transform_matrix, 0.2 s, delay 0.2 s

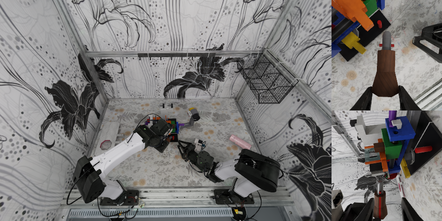R 247 -25 131, 75 64 -13, -18 2 -98, 42. L 227 81 168, 26 -23 -94, -63 -77 1, 37. Camera -129 58 895, 64 0 -77, -1 -100 -1
right matrix: 0.631 -0.182 0.754 0.247 -0.764 0.019 0.644 -0.025 -0.131 -0.983 -0.127 0.131; gripper: 0.042
left matrix: 0.729 -0.632 0.262 0.227 -0.590 -0.775 -0.228 0.081 0.347 0.012 -0.938 0.168; gripper: 0.037

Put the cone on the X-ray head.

right matrix: 0.630 -0.182 0.755 0.247 -0.765 0.022 0.644 -0.025 -0.134 -0.983 -0.125 0.132
left matrix: 0.714 -0.652 0.255 0.247 -0.580 -0.755 -0.307 0.051 0.393 0.071 -0.917 0.164; gripper: 0.000
